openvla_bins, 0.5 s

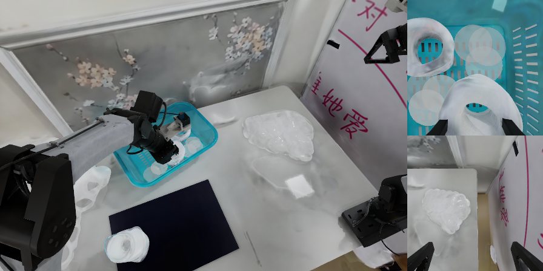R 427 -190 535, -18 10 98, 94 -27 20, 95. L -102 50 720, 32 33 89, 61 64 -46, 48. Camera 655, 0 -58 -82

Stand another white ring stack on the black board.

128 128 128 128 128 128 255 116 105 76 127 128 128 117
